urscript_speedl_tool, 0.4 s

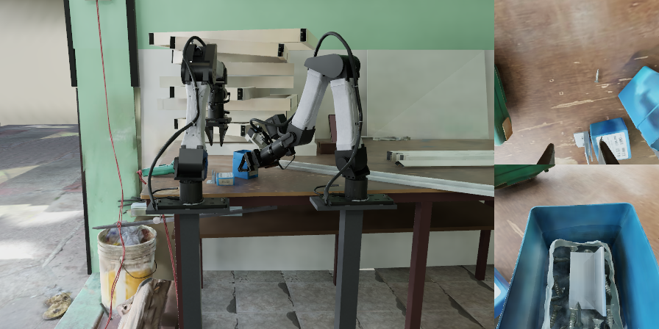R 10 308 1379, -62 53 58, 69 2 72, 91. L -112 229 1432, 1 100 -1, 98 -1 -19, 31. Camera 347, 0 21 98, 100 0 0

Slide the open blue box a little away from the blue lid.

speedl(in_tool([0.001, 0.001, -0.001, 0.00, 0.00, 0.00]), a=5) # right
rq_move(132) # right
speedl(in_tool([0.000, 0.000, 0.000, 0.00, 0.00, 0.00]), a=5) # left
rq_move(167) # left
